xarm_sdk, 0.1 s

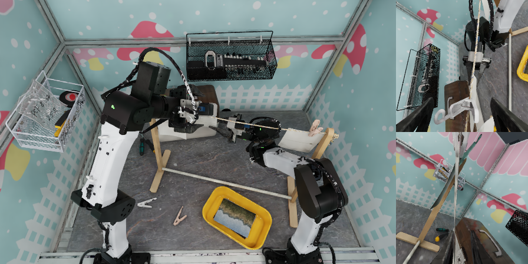R 391 -25 322, 18 97 18, 83 -25 50, 25. L 329 23 458, 42 -73 -54, -75 6 -66, 82. Camera -112 34 930, 61 -1 -79, -1 -100 0
right.set_servo_cartesian([391.5, -24.6, 322.3, 70.0, -57.7, -173.3])
right.set_gripper_position(227)
left.set_servo_cartesian([329.0, 22.7, 458.4, -129.4, -31.6, -127.2])
left.set_gripper_position(747)

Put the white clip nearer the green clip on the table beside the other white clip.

right.set_servo_cartesian([391.0, -24.9, 322.6, 70.1, -56.5, -173.1])
right.set_gripper_position(217)
left.set_servo_cartesian([327.8, 21.2, 456.6, -129.9, -31.5, -126.6])
left.set_gripper_position(757)
